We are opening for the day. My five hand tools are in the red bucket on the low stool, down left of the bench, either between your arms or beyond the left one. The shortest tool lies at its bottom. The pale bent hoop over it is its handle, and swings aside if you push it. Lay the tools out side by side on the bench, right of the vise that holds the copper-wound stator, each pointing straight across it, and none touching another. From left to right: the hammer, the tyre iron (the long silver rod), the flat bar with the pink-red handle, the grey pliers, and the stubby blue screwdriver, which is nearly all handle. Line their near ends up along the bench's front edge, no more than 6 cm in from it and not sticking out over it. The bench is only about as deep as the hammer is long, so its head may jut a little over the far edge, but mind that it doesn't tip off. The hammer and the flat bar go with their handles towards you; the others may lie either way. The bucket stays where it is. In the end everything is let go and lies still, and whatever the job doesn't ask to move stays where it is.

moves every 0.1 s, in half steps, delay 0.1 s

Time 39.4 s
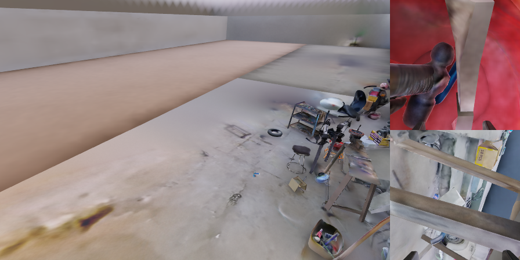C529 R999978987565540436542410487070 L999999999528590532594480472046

L527490522509504486500
L525490516508502488500
L517492510506502492500
L508494506504500495500
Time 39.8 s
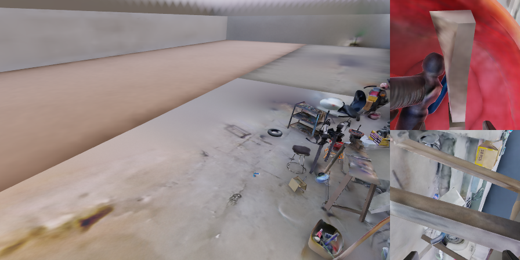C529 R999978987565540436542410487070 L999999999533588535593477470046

L504496502
L502498501
hold
hold
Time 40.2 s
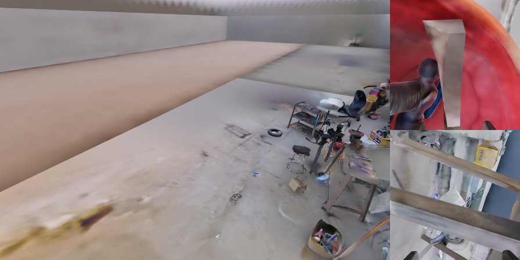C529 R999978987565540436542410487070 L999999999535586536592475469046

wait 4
L496502500
L496502500
L504512511
L510522520
L514536522
L507546519497500505500
L496548509496502509500
